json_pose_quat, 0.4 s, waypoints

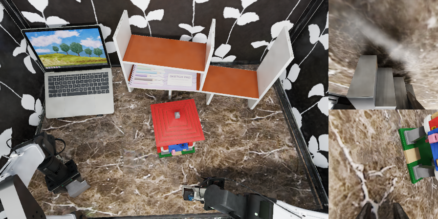R 139 -92 64, 52 43 -74, 85 -18 50, 31. L 153 365 35, -23 -17 -96, 58 -81 0, 51. Camera 22 40 818, 49 -2 -87, -3 -100 1
{"right": {"position": [0.139, -0.092, 0.064], "rotation": [0.026, 0.676, 0.641, 0.361], "gripper": 0.031}, "left": {"position": [0.153, 0.365, 0.035], "rotation": [0.044, 0.942, 0.302, -0.137], "gripper": 0.051}}

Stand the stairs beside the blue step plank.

{"right": {"gripper": 0.032}, "left": {"position": [0.205, 0.330, 0.069], "rotation": [0.096, 0.985, 0.142, 0.027], "gripper": 0.036}}
